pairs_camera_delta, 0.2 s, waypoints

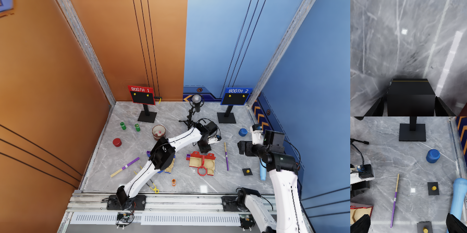R 378 147 743, 2 -5 100, 100 1 -2, 93. L 192 207 954, 24 56 79, 24 76 -61, 62. Camera 892, -1 -63 -78

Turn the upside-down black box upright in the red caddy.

R: position x=+0 y=+0 z=+0 rotation rx=-0.1 ry=-0.1 rz=+0.0 | L: position x=+3 y=-1 z=-1 rotation rx=+0.2 ry=+1.0 rz=-0.2 grip=-1
